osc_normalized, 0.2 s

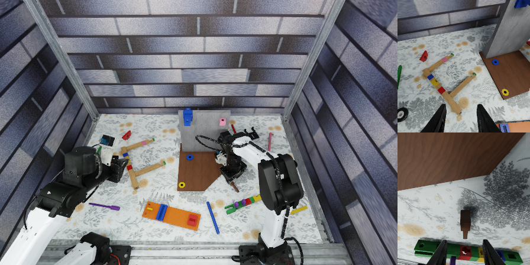R 291 -205 55, -12 -8 -99, 58 -82 0, 44. L 260 225 263, 79 -25 -57, -30 -95 -1, 38. Camera -122 -53 875, 64 0 -77, 0 -100 0

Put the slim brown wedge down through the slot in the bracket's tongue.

[-0.012, -0.005, -0.072, 0.000, 0.000, 0.000, 0.08, 0.001, -0.002, 0.010, 0.000, 0.000, 0.000, 0.16]
